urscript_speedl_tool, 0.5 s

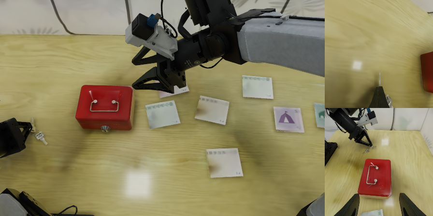R -55 459 336, -88 48 -5, -5 1 100, 59. L -319 581 273, 24 67 71, 90 -42 9, 1. Camera 604, -1 88 48, 100 1 0

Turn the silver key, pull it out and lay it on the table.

speedl(in_tool([0.001, -0.001, 0.001, 0.00, 0.00, 0.00]), a=5) # right
rq_move(90) # right
speedl(in_tool([0.000, -0.001, 0.000, 0.00, 0.00, 0.00]), a=5) # left
rq_move(254) # left
